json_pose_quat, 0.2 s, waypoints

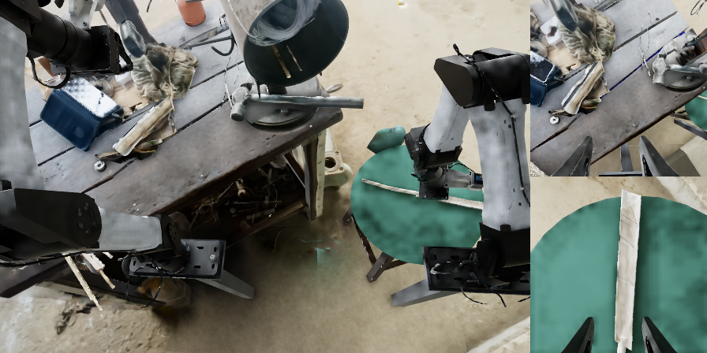R 257 -331 -217, 5 -41 -91, -98 15 -12, 45. L 279 354 307, 46 -1 -89, -1 -100 1, 44. Camera -122 -3 708, 41 17 -90, 7 -99 -15
{"right": {"position": [0.257, -0.331, -0.217], "rotation": [0.118, 0.629, -0.748, 0.176], "gripper": 0.045}, "left": {"position": [0.279, 0.354, 0.307], "rotation": [0.007, 0.972, -0.002, 0.236], "gripper": 0.044}}

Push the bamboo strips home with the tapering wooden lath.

{"right": {"position": [0.253, -0.338, -0.229], "rotation": [0.122, 0.633, -0.744, 0.176], "gripper": 0.041}, "left": {"rotation": [0.005, 0.972, 0.006, 0.236], "gripper": 0.045}}
